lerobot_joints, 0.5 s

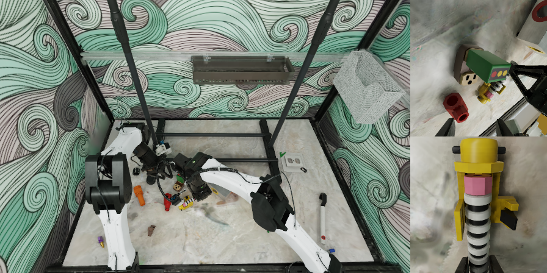R joints 54 145 128 -74 0 -67, 291 90 35, 2 0 -100, 86 50 2, 17. L joints 1 123 98 -83 31 18, 346 221 97, -26 -53 -81, -14 -81 57, 38. Camera -52 74 844, 63 -1 -78, -1 -100 1
{"right_j1.pos": 54.5, "right_j2.pos": 144.9, "right_j3.pos": 128.2, "right_j4.pos": -74.1, "right_j5.pos": 0.3, "right_j6.pos": -66.8, "right_grip.pos": 17, "left_j1.pos": 1.2, "left_j2.pos": 123.4, "left_j3.pos": 98.2, "left_j4.pos": -83.4, "left_j5.pos": 31.4, "left_j6.pos": 18.2, "left_grip.pos": 39}

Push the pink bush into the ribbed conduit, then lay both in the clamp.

{"right_j1.pos": 54.9, "right_j2.pos": 145.4, "right_j3.pos": 128.1, "right_j4.pos": -73.6, "right_j5.pos": 0.4, "right_j6.pos": -65.9, "right_grip.pos": 0, "left_j1.pos": 1.2, "left_j2.pos": 123.4, "left_j3.pos": 98.2, "left_j4.pos": -83.4, "left_j5.pos": 31.4, "left_j6.pos": 18.2, "left_grip.pos": 39}
